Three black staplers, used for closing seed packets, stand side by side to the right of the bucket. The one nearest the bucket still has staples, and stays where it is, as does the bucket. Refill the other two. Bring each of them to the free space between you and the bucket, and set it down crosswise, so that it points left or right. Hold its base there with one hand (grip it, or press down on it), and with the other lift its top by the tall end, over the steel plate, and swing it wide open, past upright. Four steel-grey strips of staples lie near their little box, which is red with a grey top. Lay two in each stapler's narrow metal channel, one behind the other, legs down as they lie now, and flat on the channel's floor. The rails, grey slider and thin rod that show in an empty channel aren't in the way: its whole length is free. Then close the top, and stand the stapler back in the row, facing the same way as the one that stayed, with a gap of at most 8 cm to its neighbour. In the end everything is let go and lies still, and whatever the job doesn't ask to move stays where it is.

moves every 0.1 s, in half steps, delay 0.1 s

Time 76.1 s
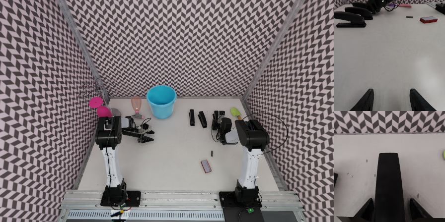C551 R593720406504543590600500496054 L478714369593537498498498400051

R493464467
R493440440500498500500
R496414424
R471402440508494499500
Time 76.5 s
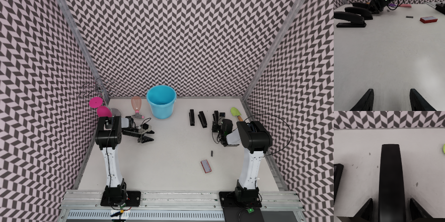C551 R592720399502549587600500497054 L478714369593537498498498400051

R448394465516488499500
R445400490523486500500
R443416499523486500500
R450426507523488503500
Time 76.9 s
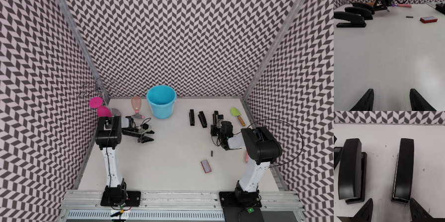C551 R584715390496553585600500504054 L478714369593537498498498400051

R451428511523488503500
R458424516526490502500
R468420518528492503500
R473418519529494505500
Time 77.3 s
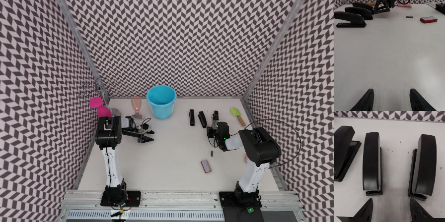C551 R576716388490555583599500512054 L478714369593537498498498400051

R479416521529496505500
R479416521529496505500
R477416523529496505500
R479418524529496505500
